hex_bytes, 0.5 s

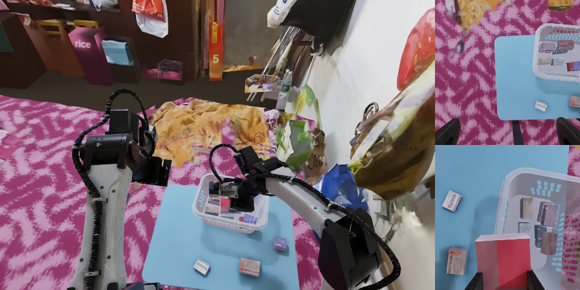R 72 706 383, -37 93 7, 4 -6 100, 39. L -170 531 376, 6 90 44, 99 -1 -12, 94. Camera 934, 2 73 68, 100 -3 0

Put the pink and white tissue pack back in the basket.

5F3B13C9781281277AA48800800800800800800000
